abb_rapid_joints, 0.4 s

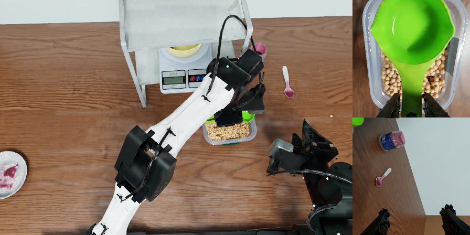R joints 1 23 16 -11 -3 -77, 259 -241 211, 95 4 -30, 30 -23 92, 41. L joints -44 130 120 -75 4 40, 334 -76 126, 2 -11 -99, -99 -13 -1, 18. Camera 33 40 911, 36 3 -93, -1 -100 -3
T_ROB_R: MoveAbsJ [1.1,22.6,16.1,-10.8,-3.3,-76.8], vmax, fine, tool0;
T_ROB_R: g_MoveTo 40.7;
T_ROB_L: MoveAbsJ [-43.6,130.2,120.0,-74.7,4.2,40.0], vmax, fine, tool0;
T_ROB_L: g_MoveTo 17.7;

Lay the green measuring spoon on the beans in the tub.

T_ROB_R: g_MoveTo 42.1;
T_ROB_L: MoveAbsJ [-43.9,131.0,119.4,-74.2,3.9,39.9], vmax, fine, tool0;
T_ROB_L: g_MoveTo 0.0;
